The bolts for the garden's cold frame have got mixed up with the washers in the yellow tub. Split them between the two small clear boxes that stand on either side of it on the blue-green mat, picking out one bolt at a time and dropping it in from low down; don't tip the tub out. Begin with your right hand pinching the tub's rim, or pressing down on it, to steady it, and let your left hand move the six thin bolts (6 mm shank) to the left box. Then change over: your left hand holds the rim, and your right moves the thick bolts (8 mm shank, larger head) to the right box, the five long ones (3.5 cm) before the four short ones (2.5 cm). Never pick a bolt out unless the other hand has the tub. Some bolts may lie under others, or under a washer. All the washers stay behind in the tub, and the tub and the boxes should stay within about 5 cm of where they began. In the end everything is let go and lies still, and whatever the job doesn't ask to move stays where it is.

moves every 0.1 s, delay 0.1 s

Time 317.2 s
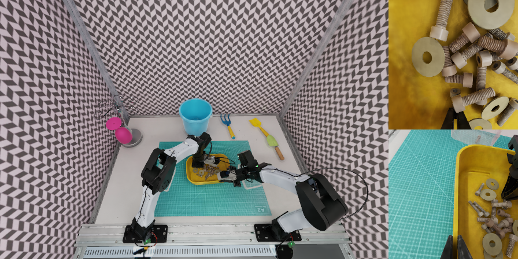C551 R528706327421561499486483598007 L505719354511599496486497401004

L496435498500499499500
L490422496
L478434489
L472449486500498499500
L470467486
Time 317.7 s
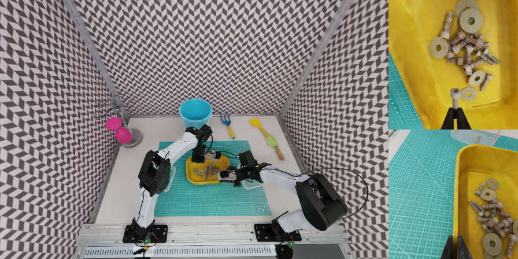C551 R529706327421561499486483598007 L505701353512599496487498401004

L473480488
L478485491
L483484493
L486481495502501498500
L487481495502501497500
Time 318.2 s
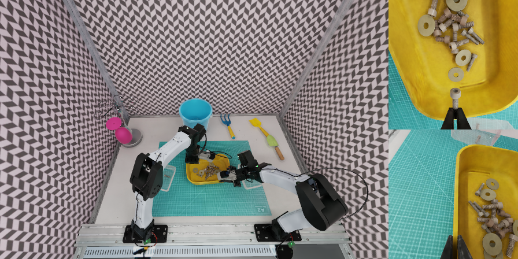C551 R529706327421561499486483598007 L497698350510599494489495401004

L489482496502501497500
L492487497502501497500
L495491499502501497500
L496492499502501497500
L498490501502501497500
